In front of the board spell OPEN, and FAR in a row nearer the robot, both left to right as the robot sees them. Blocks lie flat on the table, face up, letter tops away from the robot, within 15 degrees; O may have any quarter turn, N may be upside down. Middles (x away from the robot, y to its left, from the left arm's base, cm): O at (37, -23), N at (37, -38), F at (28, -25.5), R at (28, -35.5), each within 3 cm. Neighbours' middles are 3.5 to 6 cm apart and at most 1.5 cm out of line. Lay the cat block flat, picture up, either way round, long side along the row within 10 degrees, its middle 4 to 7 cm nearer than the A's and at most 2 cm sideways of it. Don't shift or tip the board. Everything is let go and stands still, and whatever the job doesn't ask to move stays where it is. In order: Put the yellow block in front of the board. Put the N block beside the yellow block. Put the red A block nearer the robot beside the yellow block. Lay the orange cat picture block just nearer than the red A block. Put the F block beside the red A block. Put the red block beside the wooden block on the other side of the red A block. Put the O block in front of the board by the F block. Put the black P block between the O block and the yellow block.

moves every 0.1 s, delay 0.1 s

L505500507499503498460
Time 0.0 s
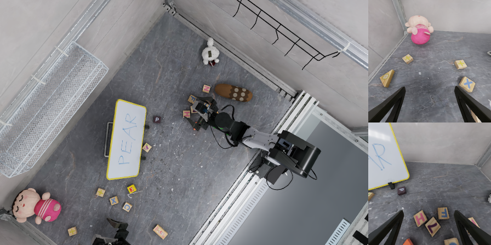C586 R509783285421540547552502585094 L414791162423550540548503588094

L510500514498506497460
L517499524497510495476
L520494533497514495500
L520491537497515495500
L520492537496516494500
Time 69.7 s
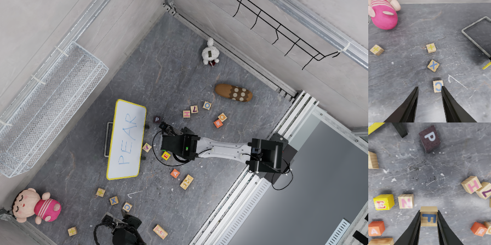C586 R496791253484598515559497581029 L432788177448576539562502578045

R490493470497471504500
R490493469497471504500
R490493469497471504500
R490493469497471503500
R490493469497471503500
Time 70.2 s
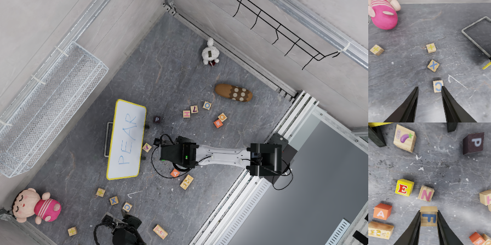C586 R494791242481598508526498596029 L432788177448576539562502578045

R488493469496470503500
R486493469496470504500
R485493468496470503500
R487497467496470502500
R488499466496470501500
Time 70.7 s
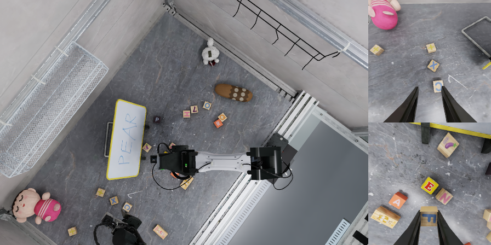C586 R490789233478598501493498600029 L432788177448576539562502578045

R491500467496470500500
R492500466496469499500
R492500466496469499500
R493500465496469499500
R495501465496468499500
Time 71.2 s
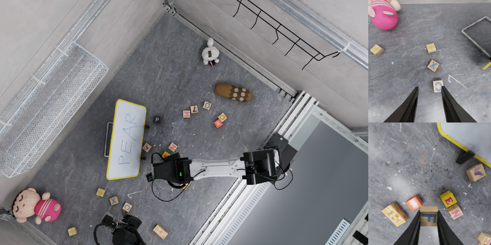C586 R486790223479598493460498592029 L432788177448576539562502578045

R495502465496468499500
R495503465496468498500
R496508466495469498500
R497511469495472498500
R501511475495477498500
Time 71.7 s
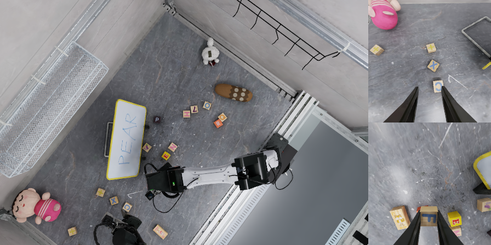C586 R482792213484598487431498572029 L432788177448576539562502578045

R502512482495484498500
R502511487495490499500
R501511490495493499500
R500512490495495499500
R501512490495496499500
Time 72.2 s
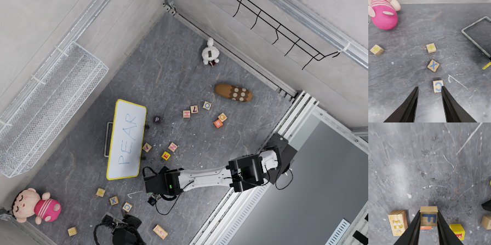C586 R482795211486598486424499565029 L432788177448576539562502578045

R502513490495496499500
R503513491495496499500
R504515491495497498500
R505513491495497498500
R505511491495497498500
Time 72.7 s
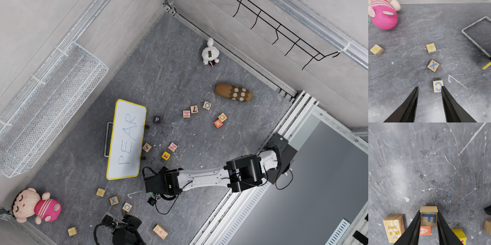C586 R481797211486598486423498564029 L432788177448576539562502578045

R505508491495497498500
R504507491495497498500
R504507492495497498500
R505507492495497498500
R505506493495497498500
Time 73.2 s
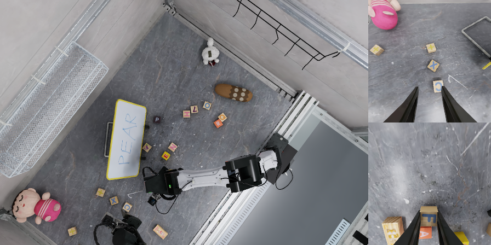C586 R481798210486598485423499563029 L432788177448576539562502578045

R504504495497498499500
R501501497
hold
hold
hold
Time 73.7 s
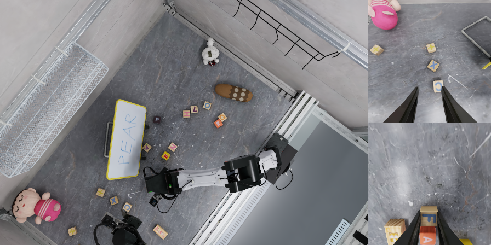C586 R482800209488597481421502562029 L432788177448576539562502578045

hold
hold
R500500501500500500517
R500500501500500500517
R500500501500500500510
hold
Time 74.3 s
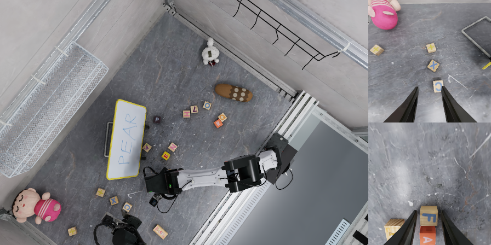C586 R482800209488597481421502562045 L432788177448576539562502578045

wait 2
R498492500500501502500
R497485500499501504500
R495474500499501506500
R492463499498501509500
R494455502498501510500
R497452505499502509500
R509461515500503505507
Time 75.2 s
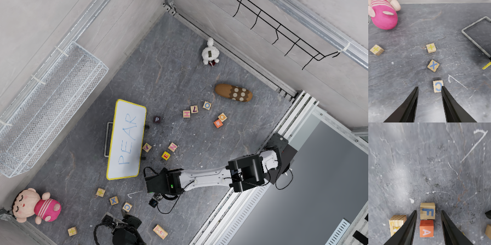C586 R481794208483596480421499562045 L432788177448576539562502578045

R521472525502504500507
R529483535504506497500
R531487540504507497500
R531489540505506497500
R530488539505506498500
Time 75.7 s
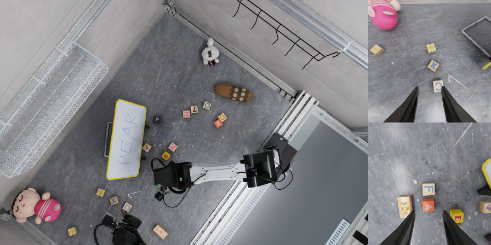C586 R489788217483597482424499566052 L432788177448576539562502578045

R528488539505506498500
R529489539506506498500
R530490539506506497500
R531490539506505497500
R531491539506505497500
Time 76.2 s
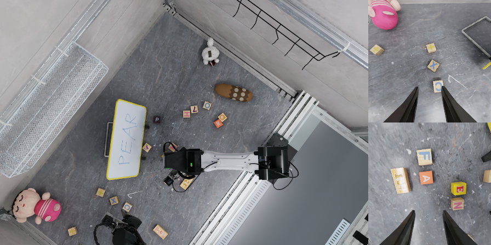C586 R502787232487598487430500572052 L432788177448576539562502578045

R532491539506505496500
R533492538506505496500
R533492538505505496500
R534492538505505495500
R534492538505505495500
